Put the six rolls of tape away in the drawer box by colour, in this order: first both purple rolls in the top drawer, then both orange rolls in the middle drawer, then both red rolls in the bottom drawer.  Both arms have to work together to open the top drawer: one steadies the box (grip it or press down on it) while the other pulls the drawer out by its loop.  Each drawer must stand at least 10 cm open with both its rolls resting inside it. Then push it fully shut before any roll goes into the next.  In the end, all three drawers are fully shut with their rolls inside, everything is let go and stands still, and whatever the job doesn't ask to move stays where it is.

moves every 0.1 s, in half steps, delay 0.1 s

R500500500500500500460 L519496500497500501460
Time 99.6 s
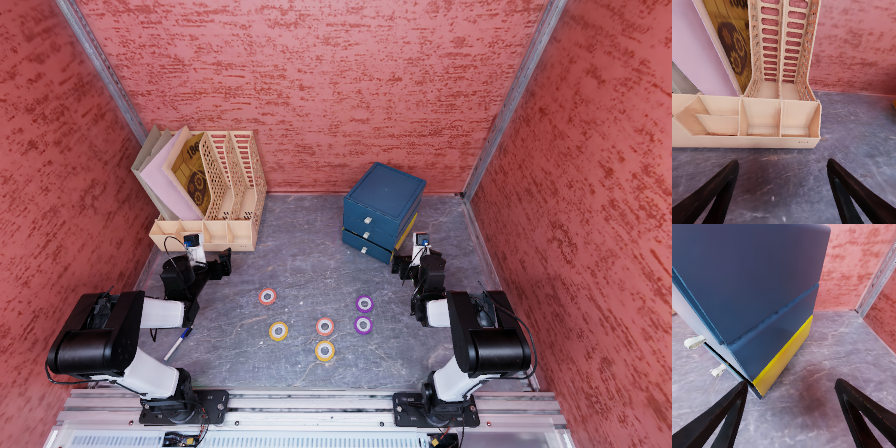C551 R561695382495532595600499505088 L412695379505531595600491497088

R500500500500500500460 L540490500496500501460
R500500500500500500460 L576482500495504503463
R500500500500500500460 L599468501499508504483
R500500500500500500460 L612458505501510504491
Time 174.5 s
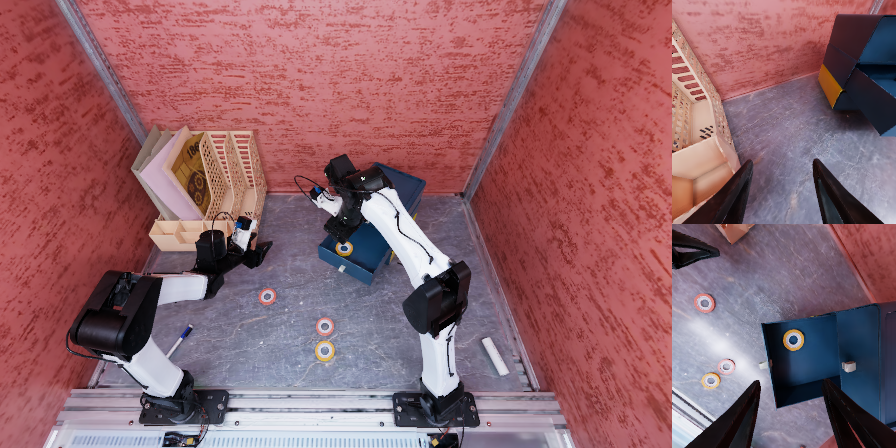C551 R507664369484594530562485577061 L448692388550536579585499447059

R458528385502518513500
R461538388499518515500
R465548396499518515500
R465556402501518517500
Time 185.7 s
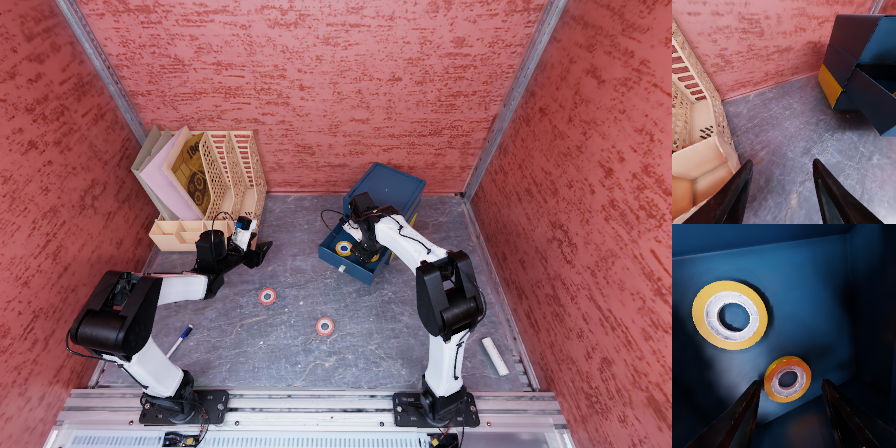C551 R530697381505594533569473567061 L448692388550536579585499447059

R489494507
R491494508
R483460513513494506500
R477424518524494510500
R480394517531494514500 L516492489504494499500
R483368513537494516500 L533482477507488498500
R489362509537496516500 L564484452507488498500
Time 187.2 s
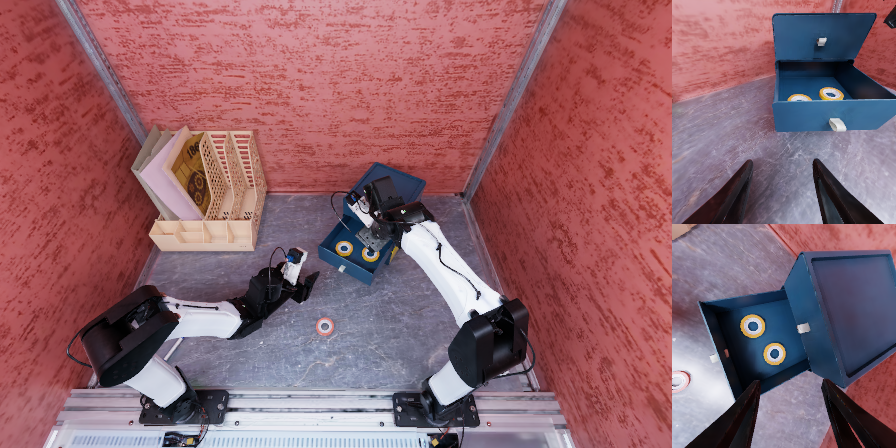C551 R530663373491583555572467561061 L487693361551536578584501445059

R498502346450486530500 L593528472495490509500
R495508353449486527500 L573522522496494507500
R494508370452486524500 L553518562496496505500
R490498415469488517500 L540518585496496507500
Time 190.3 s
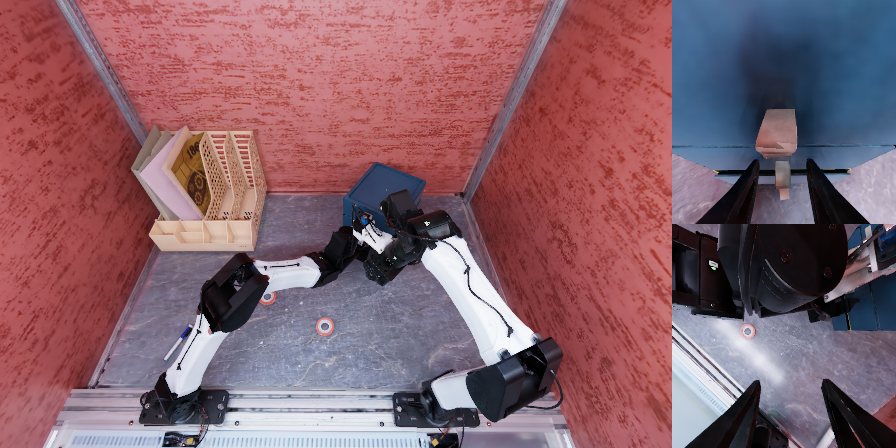C551 R529663346473593526569500572061 L528694394550536579585501447039

R495484496504496506500 L464464438511500485500
R495484496504496506500 L471522448509498486500
R495484496504496506500 L475588460504496493500
R495484496504496506500 L489602490501496498500
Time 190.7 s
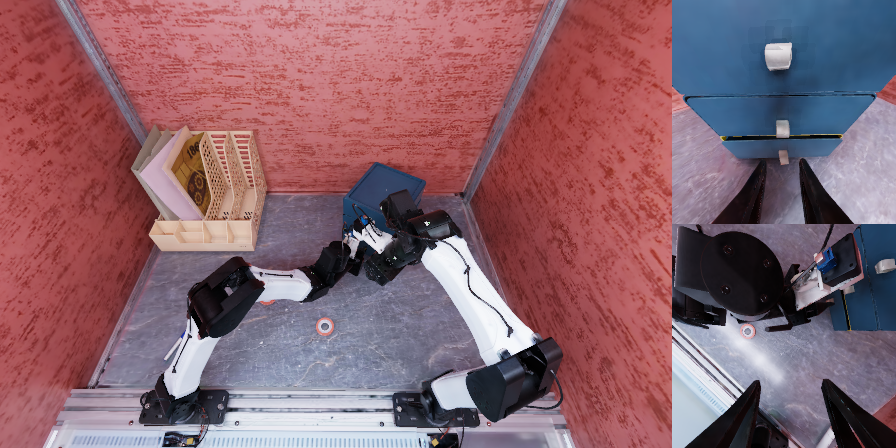C551 R529663346473593526569500572061 L522700385551534579584501446032

R495484496504496506500 L503600511497496501500
R495486496503498505500 L505566529494496504500
R497488497 L510524541495498503500
R498492499 L517492545
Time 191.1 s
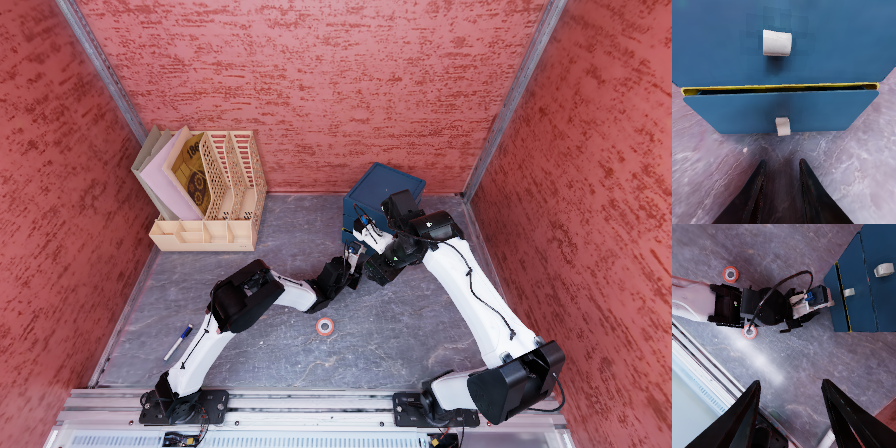C551 R529662345471592526568501573061 L524717386549539578584503446032

R497494501 L515492543496500499500
R499494502 L514498528498500499500
R499494502 L514498515500500500500
R499494502 L509502505
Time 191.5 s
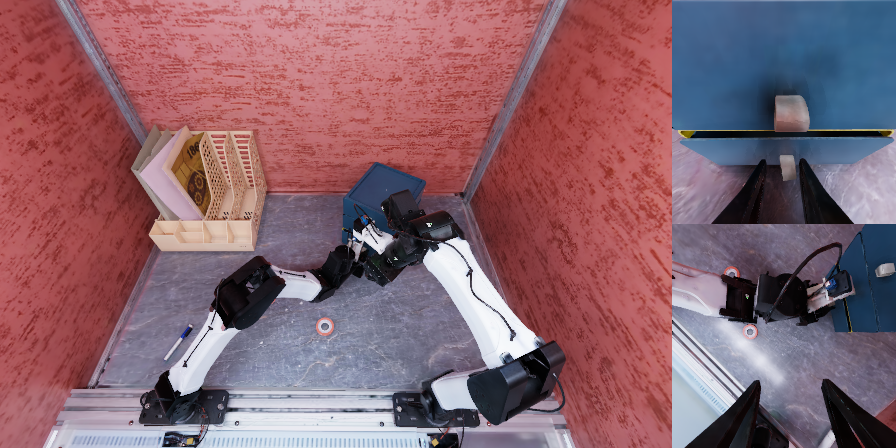C551 R529662345471592526568501573061 L526712393549536579585501447032

R499494502 L504502501
R499494502 L501506498
R499494502 L499510496
R499494502 L501510496
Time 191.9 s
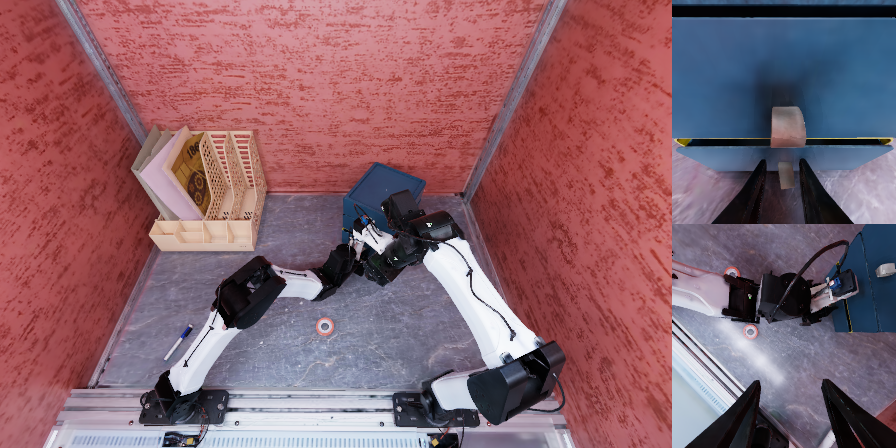C551 R529662345471592526568501573061 L527711393550535580585501447032

R499494502 L501510496
R499496502 L501508496
L501506496
L501506498
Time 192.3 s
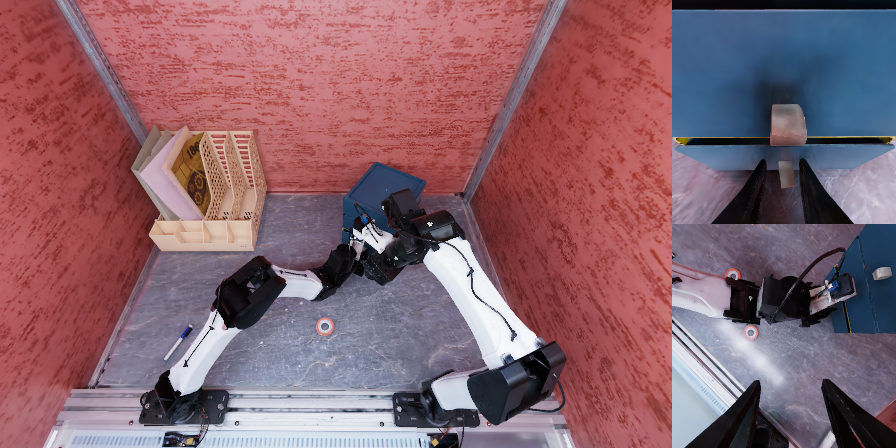C551 R528661345470592527568501573061 L527712393549535579585501447032

L501506498
L501506496
L501506496
L501506496
L501506496
L501506498
L501506498
L501504498
L501504498
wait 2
L500502500497500501468
L500502500497500501468
L500502500500500500487
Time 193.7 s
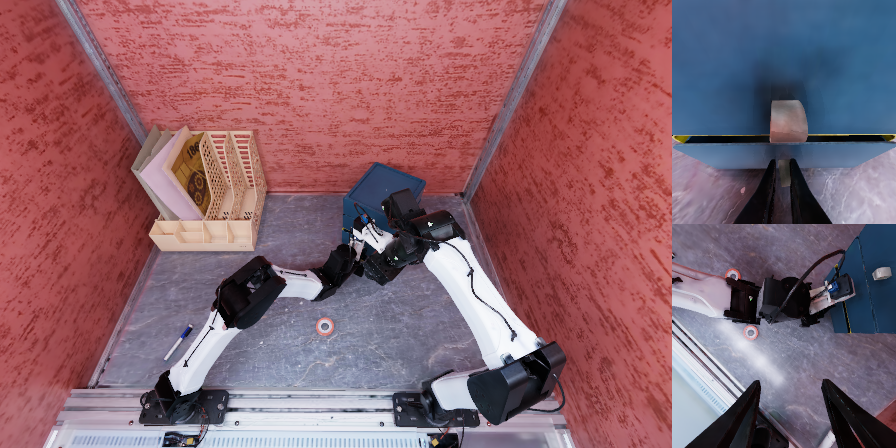C551 R528661345470592527568501573061 L527712393550536579585501447008

L500502500499500502493
L500502500499500502493
L500502500499500502493
L495478484504498495493
L490454467509496490493
L470454444510496489493
L456454429510496489493
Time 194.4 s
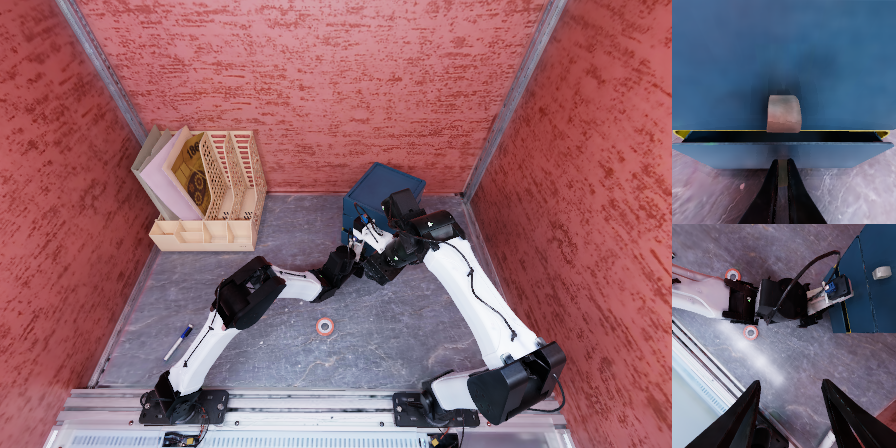C551 R528661345470592527568501573061 L526712391550536579585500447008

L452456421509496490493
L452458421508496490493
L450462421508496490493
L449466418507496492493
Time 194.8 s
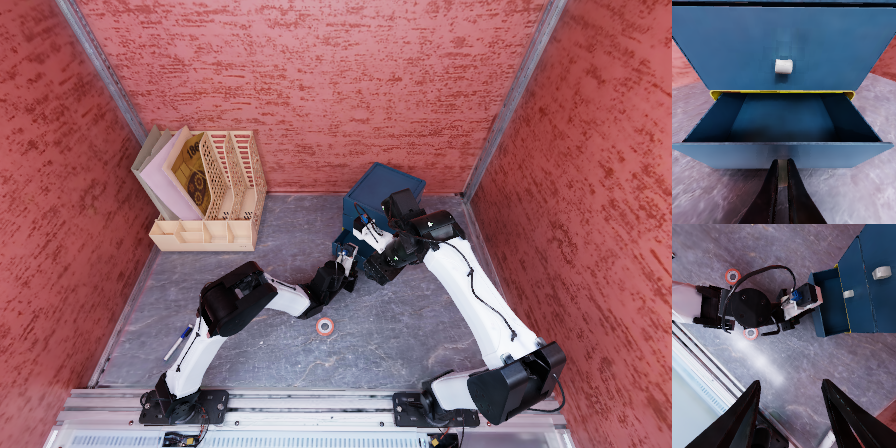C551 R528661345470592527568501573061 L518712379550536579585500447008

L454470428506496494493
L462474437506496496493
L470488457503498499493
L475500469499500502493
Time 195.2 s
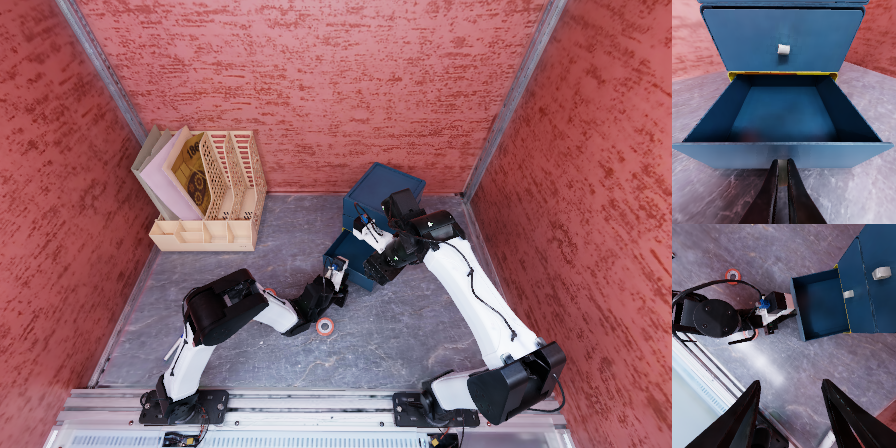C551 R528661345470592527568501573061 L511712368549536579585500447008

L481500481
L485498487
L487500489
L487500489
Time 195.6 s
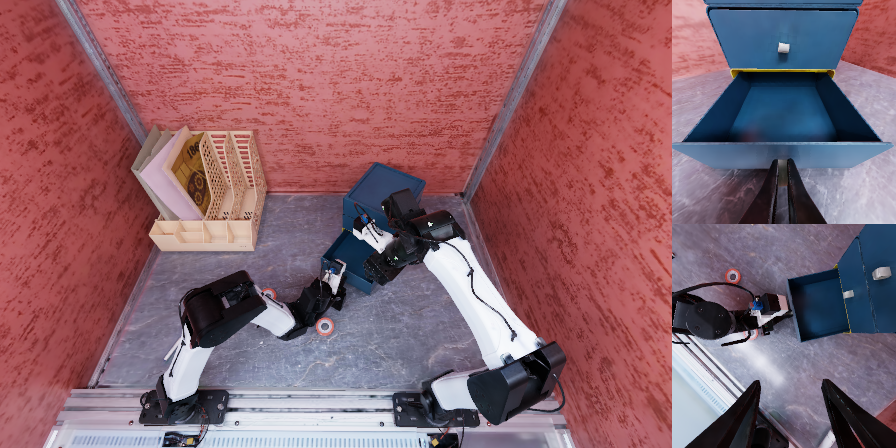C551 R528661345470592527568501573061 L510712366549535579585500447008

L487500489
L487500489
L487500489
L487500489
L488500492
L493498496
L496500499
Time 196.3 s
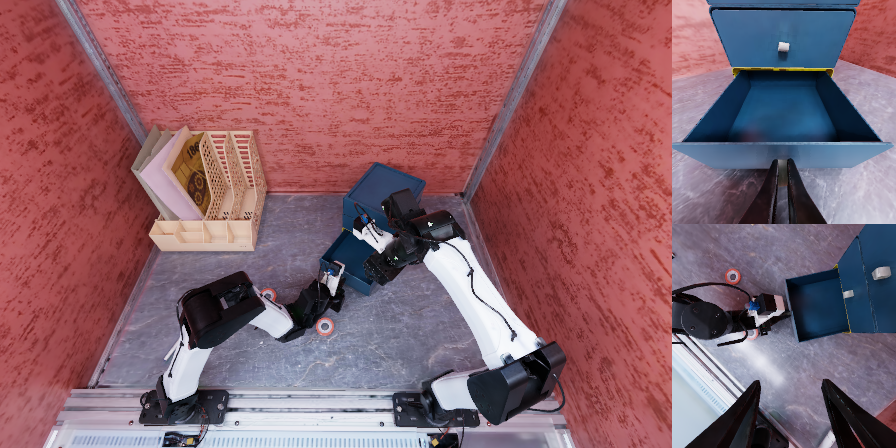C551 R528661345470592527568501573061 L509712364550535579585500447008

L496500499
L496498499
L496498499
L496500499
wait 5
R500500500500500500514 L498500499499498504540
R500500500500498500514 L497500501499498504540
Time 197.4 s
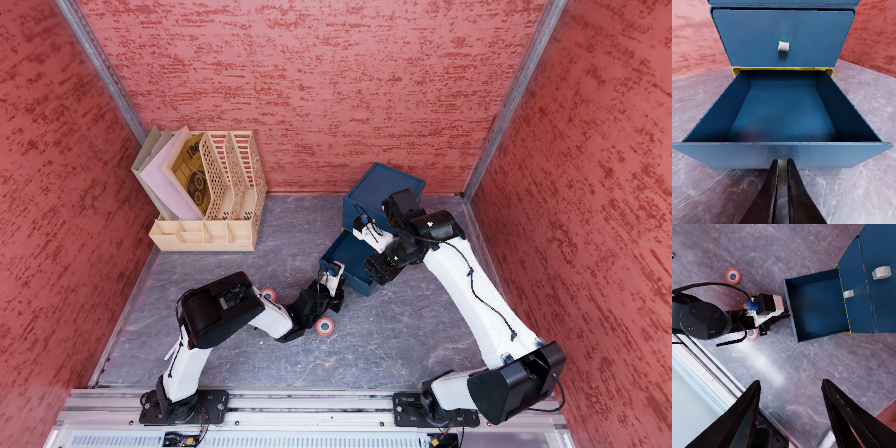C551 R528662345470592527568501573066 L509712364549536579585501447019

R500500500500500500508 L499496502500498500540
L503486503503498497514
L506480506504498493507
L506478506505498491500
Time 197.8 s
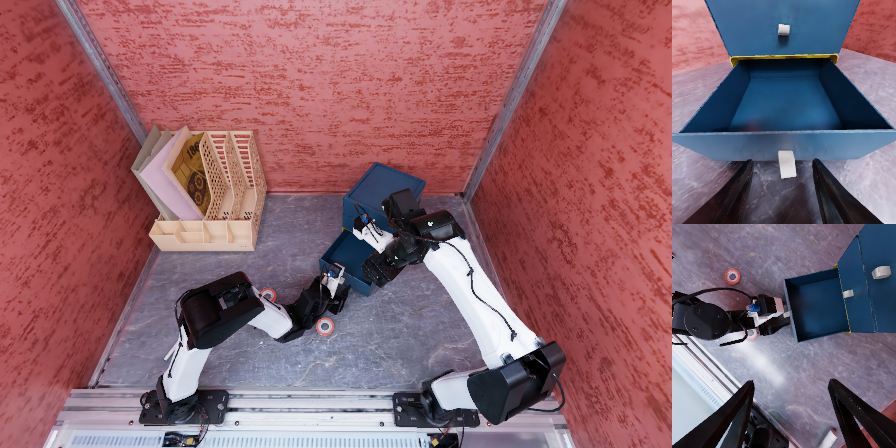C551 R529662345470592527568501573074 L507715363548540578585503447059

L508476507505498491500
L508476507505498491500
L500464487509498486500
L492452468511498480500
L468442450507502479500
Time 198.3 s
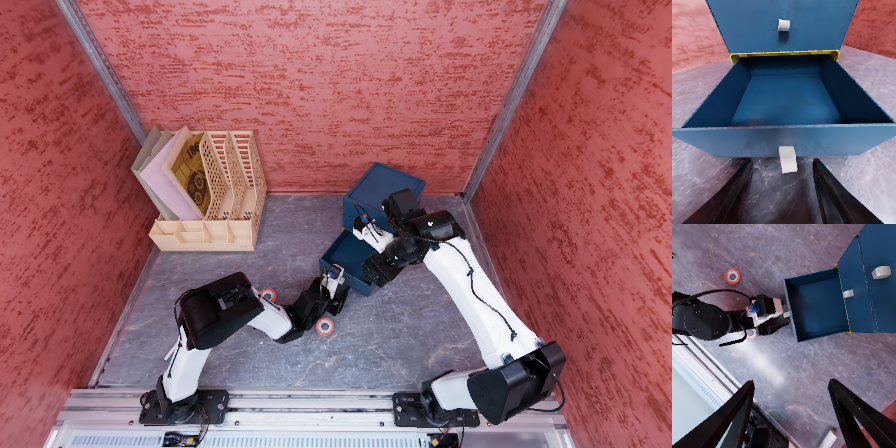C551 R529662345470592527568501573074 L505716360547541578584505446059

L455432445505506478500
R475516513503500499500 L422424474508508475500
R448530525504502499500 L401426499511508474500
R408554531503502497500 L384448519511508478500
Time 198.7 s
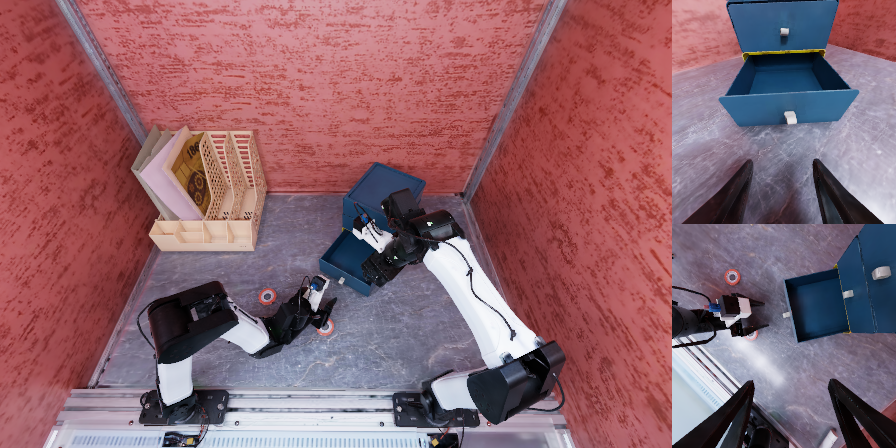C551 R526662346470591527568500574074 L491710352551540576582502444059

R383572529501502496500 L382460518510510482500
R368574530501502496500 L391470513511516487500
R363566533504502499500 L394470507510520489500
R363566533504502499500 L394480503507522492500
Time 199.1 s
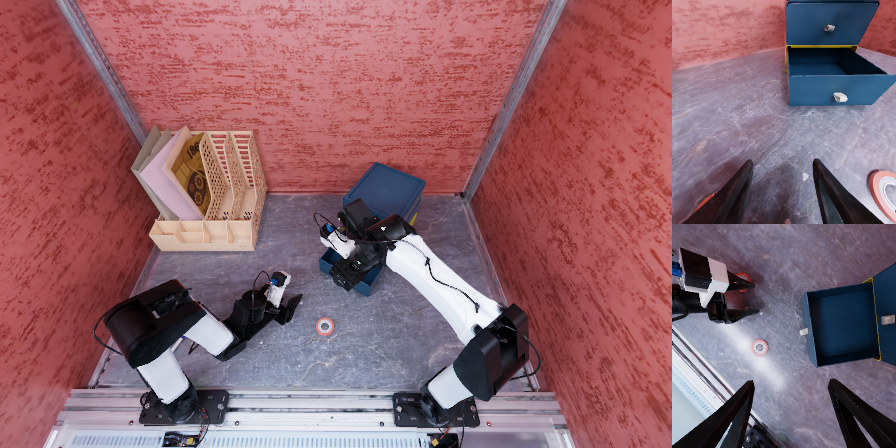C551 R505675348472593522563501577074 L466711354549542576584500446059

R363562533506502500500 L394488497502522494500
R364562531504500499500 L396486495502522492500
R365568525503500497500 L399486494504524493500
R369572522501498496500 L397482500509522492500
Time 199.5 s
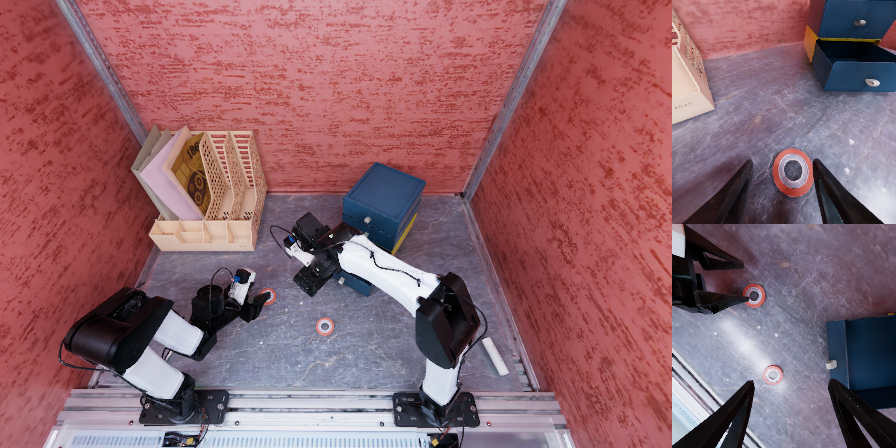C551 R486686350474594519561501579074 L445711356549543576585498447059

R370576518502498494500 L393480507513522492500
R381580511499496491500 L401486507513518492500
R390584508497496489500 L405488513518516491500
R399580513500498494500 L431496511512510496500
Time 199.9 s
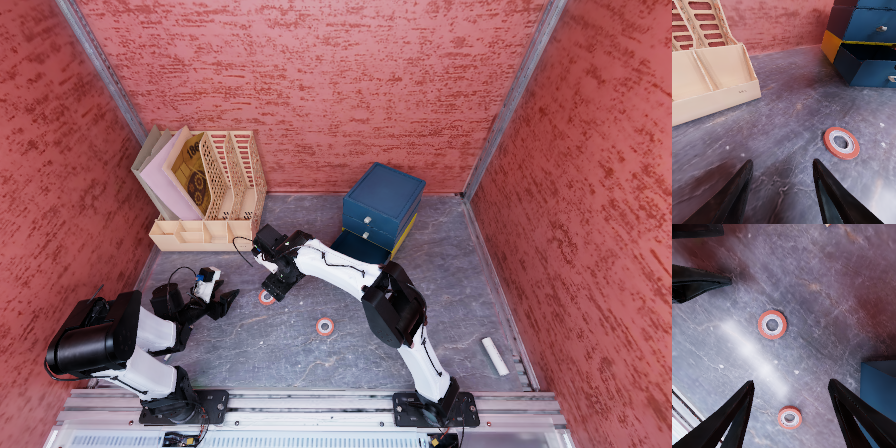C551 R461701353475595516557501582074 L420711358548539579586497449059

R405576519504498499500 L450498511509506499500
R447558514 L480490510511506499500
R483542507502500501500 L494488513509508499500
R503520503 L497490510507506498500
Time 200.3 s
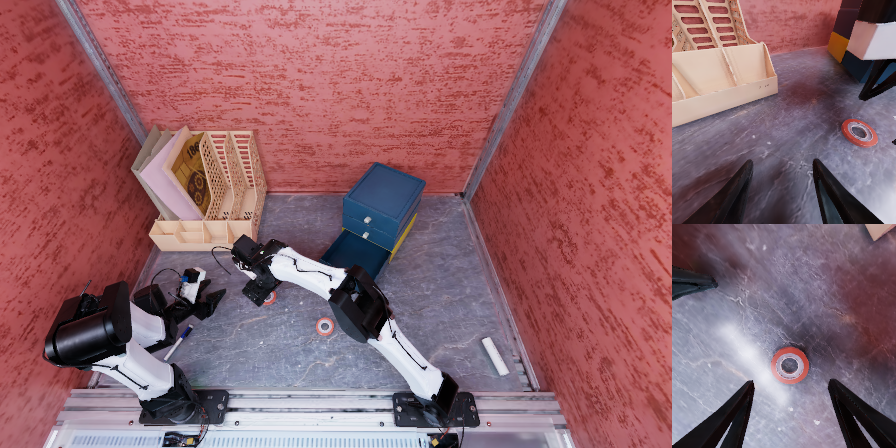C551 R450711354475596516555501583074 L414712357548538579586497449059

R503510503 L498486512507506498500
L496486513507504498500
L496486513507504498500
L495486515507504498500
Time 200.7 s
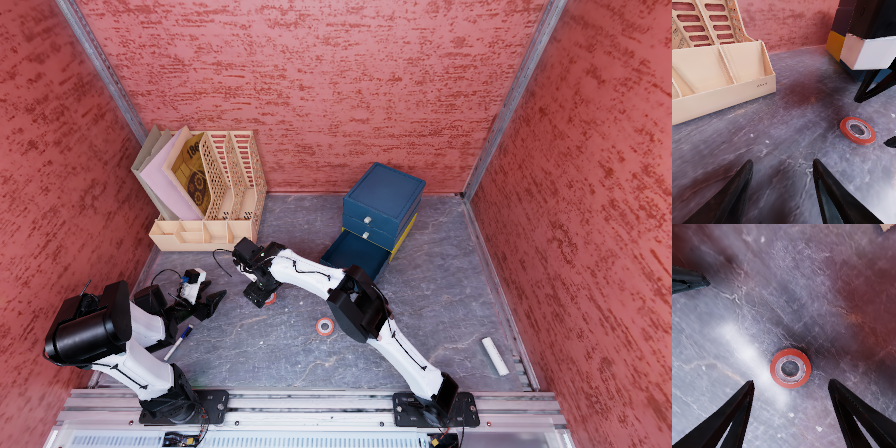C551 R451713354475596516555501583074 L414712357548539578586497448059

L495486515507504498500
L495484515509502497500
L496484513508502496500
L496484513508502496500
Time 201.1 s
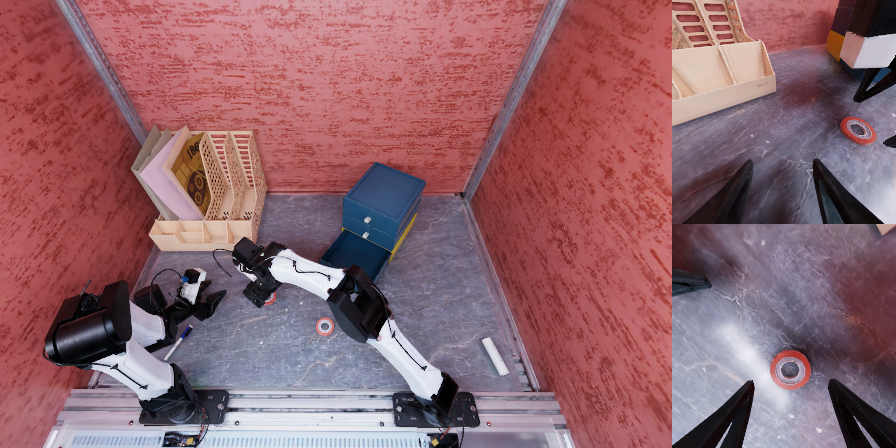C551 R450713355475595516555501583074 L414712357548538579585498448059

L496486511508502496500
L496486511508502496500
R502496501 L496486511508502496500
R500496500 L496486511508502496500
R500494500 L496486511508502496500
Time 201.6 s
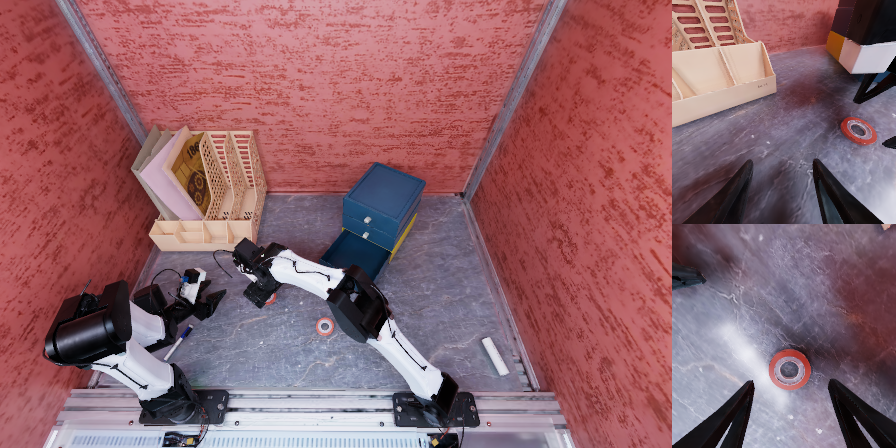C551 R451714354476596516555500583074 L414712358549538579585498448059

R497490501 L496488511505502497500
R497490501 L499490510
R497490501 L498492508
R497490501 L499496504
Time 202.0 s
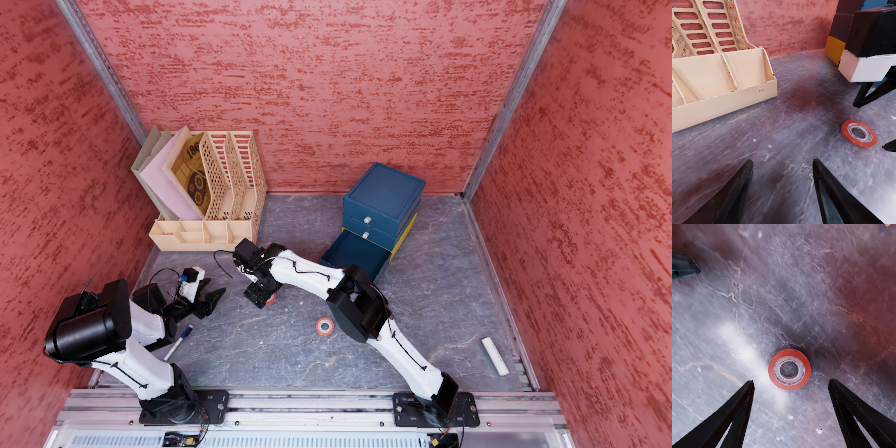C551 R451714354476596516555500583074 L413711358549536579585499447059

R497490501 L499496504
R497490501 L499498504
R495508503 L499498504
R492524504 L499498504
R490534505501502503500 L499498504
R492542504 L499498504
R495546503 L499498504
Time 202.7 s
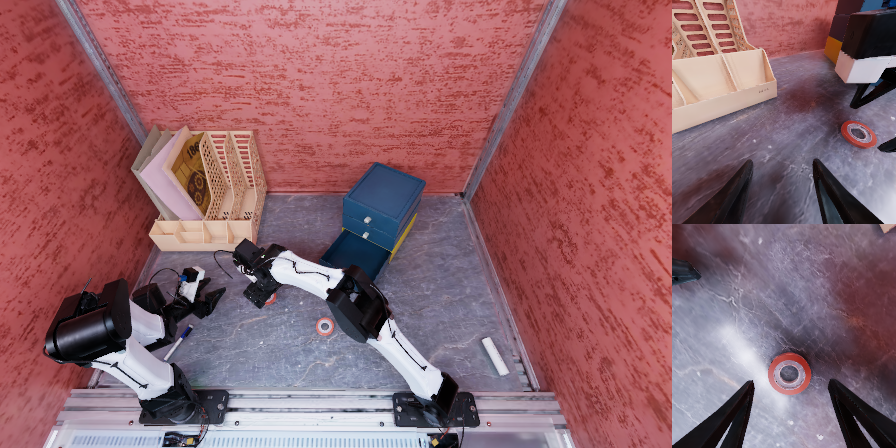C551 R450715355474595517556500583074 L414711359550536579585499447059

R497548501 L499498504
R501552498
R503556497497500495500
R503552497496500494500
